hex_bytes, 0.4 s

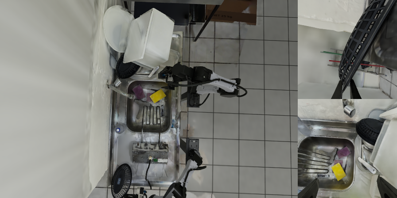R 81 1019 190, -71 70 0, -3 -3 100, 86. L -161 1258 -573, -85 2 52, 11 98 14, 10. Camera 1480, 0 100 8, 100 0 0

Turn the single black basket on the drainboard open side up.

8BC6807C8912B1E69122986160D8757A380B87EFFF
